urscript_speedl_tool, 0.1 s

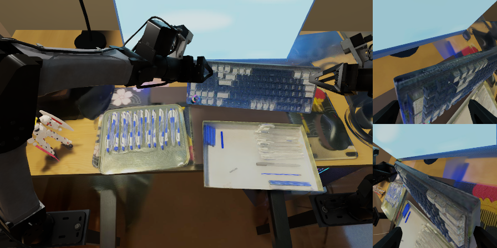R 387 445 413, -73 53 43, 68 62 39, 92. L 50 477 462, 70 56 44, 71 -54 -45, 92. Camera 595, 3 86 51, 100 -4 0

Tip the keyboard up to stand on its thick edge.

speedl(in_tool([0.044, -0.028, -0.032, 0.00, 0.00, 0.00]), a=5) # right
rq_move(0) # right
speedl(in_tool([0.009, -0.005, -0.008, 0.07, -0.10, -0.08]), a=5) # left
rq_move(0) # left
